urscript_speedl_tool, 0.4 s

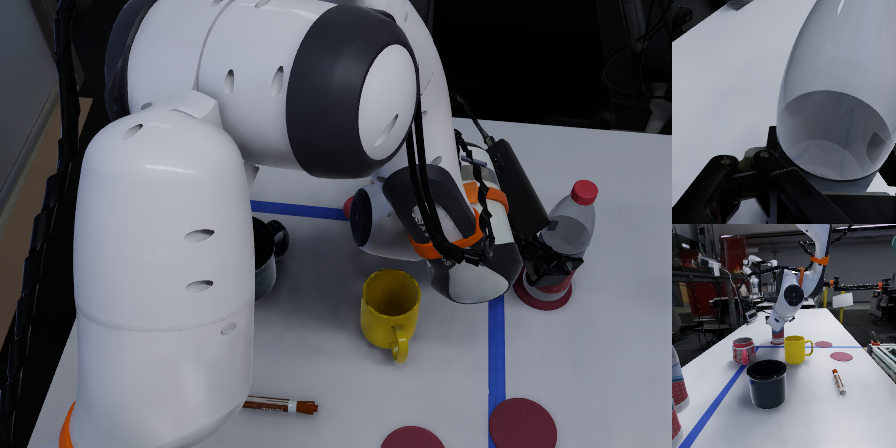R 323 831 590, 86 46 22, 25 1 -97, 66. Camera 938, 0 80 60, 100 0 0

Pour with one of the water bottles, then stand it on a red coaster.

speedl(in_tool([0.002, 0.001, -0.009, 0.00, 0.01, 0.00]), a=5)
rq_move(0)
